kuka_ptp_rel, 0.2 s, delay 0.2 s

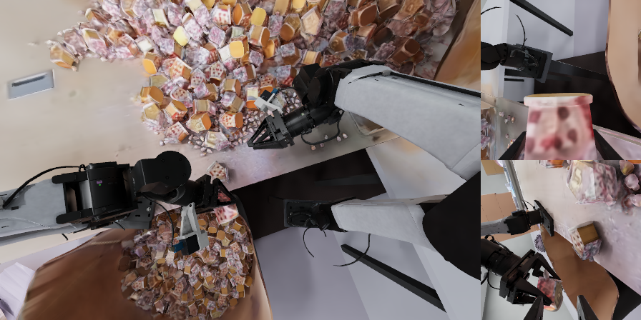R joints 17 96 58 -66 -63 -6, 187 -93 138, -36 82 -44, 3 -46 -89, 32. L joints -70 69 34 -8 29 87, 35 -19 119, -23 -75 -62, -29 66 -69, 56. Camera 69 -57 528, 19 0 -98, 3 -100 1

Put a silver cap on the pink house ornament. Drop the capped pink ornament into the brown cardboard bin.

R: PTP_REL {A1 -2.49, A2 -0.79, A3 0.55, A4 -0.54, A5 11.60, A6 -0.64}
R: GRIP(25.6)
L: PTP_REL {A1 -16.14, A2 4.90, A3 1.41, A4 -3.73, A5 -7.35, A6 -23.40}
L: GRIP(45.8)
